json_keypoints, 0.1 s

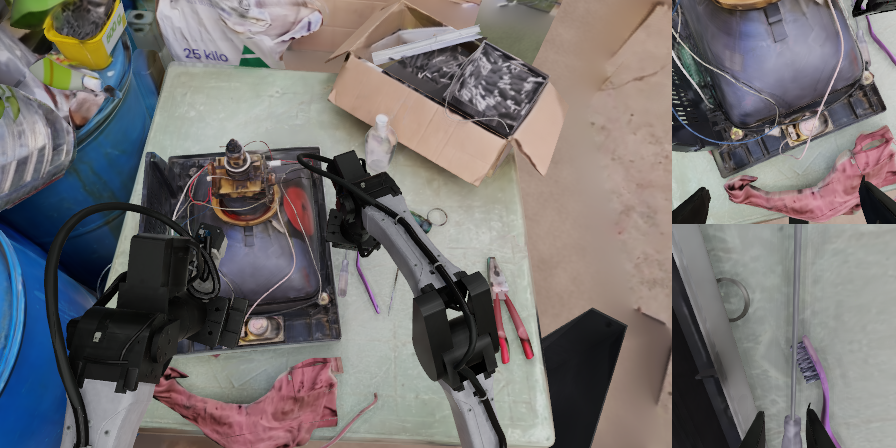R 462 5 43, 13 13 -98, -6 -99 -14, 23. L 259 203 248, 46 -9 -88, -23 -97 -2, 91. Camera 33 20 931, 47 1 -88, 4 -100 1
{"right": {"points": [445.3, -11.5, 161.3, 462.7, 25.8, 46.5, 460.3, -16.7, 40.4]}, "left": {"points": [203.7, 213.7, 353.8, 246.0, 148.8, 246.7, 272.0, 256.5, 249.0]}}

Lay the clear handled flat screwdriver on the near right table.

{"right": {"points": [445.1, -10.7, 138.1, 458.0, 25.0, 22.3, 455.4, -16.8, 16.9]}, "left": {"points": [203.8, 213.8, 353.6, 246.2, 148.9, 246.6, 272.2, 256.6, 248.9]}}
